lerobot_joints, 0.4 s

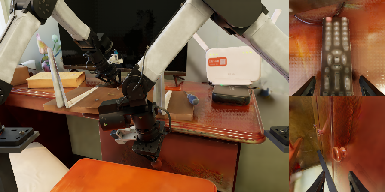R joints 88 141 91 -50 24 19, 80 -14 119, 39 -17 -90, 86 -30 42, 41. L joints -21 130 93 -20 8 11, 508 176 227, 45 -32 -83, -58 -82 0, 75. Camera -436 -8 464, 95 4 -31, 3 -100 -2
{"right_j1.pos": 87.9, "right_j2.pos": 141.0, "right_j3.pos": 90.6, "right_j4.pos": -49.6, "right_j5.pos": 23.5, "right_j6.pos": 19.5, "right_grip.pos": 43, "left_j1.pos": -21.4, "left_j2.pos": 130.3, "left_j3.pos": 93.2, "left_j4.pos": -19.8, "left_j5.pos": 7.9, "left_j6.pos": 11.3, "left_grip.pos": 79}

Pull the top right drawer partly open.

{"right_j1.pos": 87.1, "right_j2.pos": 146.6, "right_j3.pos": 88.9, "right_j4.pos": -41.1, "right_j5.pos": 25.9, "right_j6.pos": 18.5, "right_grip.pos": 43, "left_j1.pos": -21.4, "left_j2.pos": 130.0, "left_j3.pos": 91.7, "left_j4.pos": -18.0, "left_j5.pos": 7.6, "left_j6.pos": 10.7, "left_grip.pos": 79}
